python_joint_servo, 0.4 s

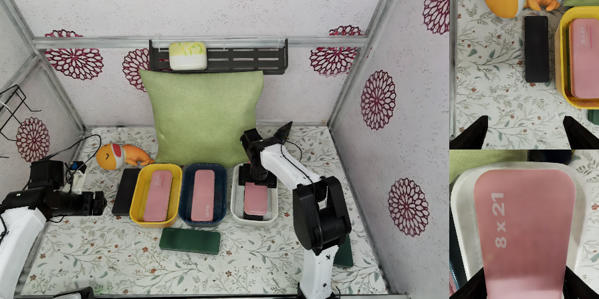R joints 19 110 87 -59 4 24, 380 -189 100, 17 -3 -98, -10 -99 1, 76. L joints 10 65 57 -53 6 9, 274 332 173, 46 -3 -89, -4 -100 2, 86. Camera -108 -69 878, 64 -1 -77, -2 -100 0
right.servo_j([0.327, 1.915, 1.526, -1.033, 0.068, 0.426])
right.gripper.move(0.076)
left.servo_j([0.177, 1.142, 1.002, -0.931, 0.098, 0.164])
left.gripper.move(0.086)

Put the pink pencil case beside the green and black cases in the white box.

right.servo_j([0.329, 1.942, 1.380, -0.832, 0.063, 0.430])
right.gripper.move(0.035)
